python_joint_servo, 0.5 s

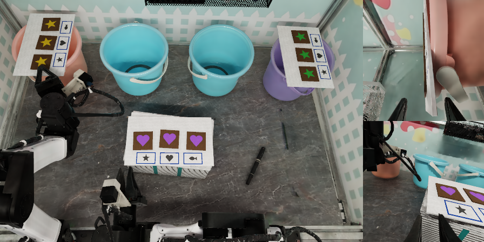R joints 89 120 65 35 86 7, 176 117 151, 100 6 0, 6 -97 24, 20. L joints -3 100 41 58 -33 90, 463 375 188, 86 51 -1, -1 0 -100, 44. Camera 3 -1 873, 42 -4 -91, -1 -100 5
right.servo_j([1.548, 2.088, 1.132, 0.605, 1.497, 0.117])
right.gripper.move(0.020)
left.servo_j([-0.055, 1.747, 0.718, 1.018, -0.580, 1.571])
left.gripper.move(0.044)

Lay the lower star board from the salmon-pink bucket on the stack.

right.servo_j([1.546, 2.093, 1.136, 0.606, 1.497, 0.119])
right.gripper.move(0.000)
left.gripper.move(0.000)
